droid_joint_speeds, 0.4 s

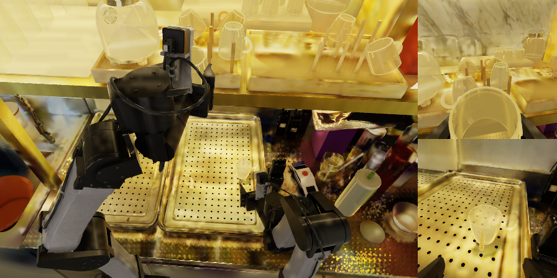R joints 14 97 10 73 -3 -1, 345 -130 119, 93 28 -24, 29 -96 0, 84. L joints -66 84 139 -52 -57 3, 233 54 666, 99 -15 4, -15 -99 -3, 62. Camera -184 -6 940, 67 4 -74, 7 -100 1

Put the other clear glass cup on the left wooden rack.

[0.00, 0.16, 0.09, 0.06, 0.00, 0.00, 0.07, 0.20, 0.14, -0.02, 0.43, 0.29, 0.18, 0.41]
